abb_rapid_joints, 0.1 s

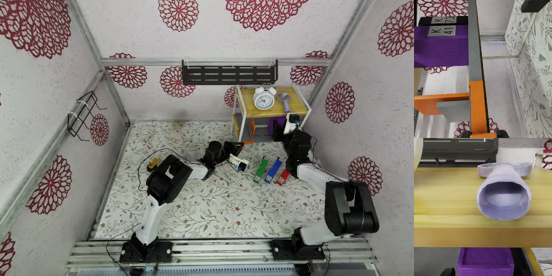R joints 1 88 46 42 -1 1, 473 -289 274, 100 4 1, 4 -100 0, 52. L joints -39 125 70 49 18 92, 426 -113 158, 53 -84 -9, -4 8 -100, 18. Camera -122 64 880, 64 -1 -77, -2 -100 0
T_ROB_R: MoveAbsJ [1.5,88.0,45.6,42.1,-1.1,0.8], vmax, fine, tool0;
T_ROB_R: g_MoveTo 52.4;
T_ROB_L: MoveAbsJ [-39.2,125.2,70.3,48.8,18.0,91.9], vmax, fine, tool0;
T_ROB_L: g_MoveTo 17.7;

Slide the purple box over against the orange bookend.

T_ROB_R: g_MoveTo 24.1;
T_ROB_L: g_MoveTo 3.0;
